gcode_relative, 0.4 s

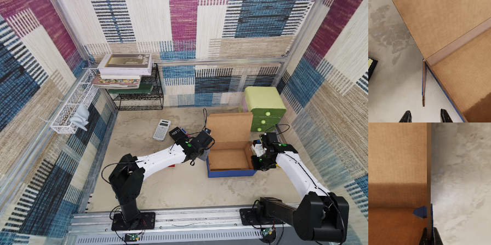R 214 -322 93, 17 1 -99, 1 -100 -1, 5. L 303 -41 132, 49 -29 -82, -54 -84 -2, 29. Camera -109 46 883, 63 0 -78, -3 -100 -3

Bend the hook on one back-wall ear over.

T1 G91 G1 X0.7 Y-0.4 Z1.1 A0.0 B-0.2 C-0.1 S0.0
T2 G91 G1 X-0.5 Y-0.7 Z-2.6 A0.0 B0.2 C0.0 S28.1
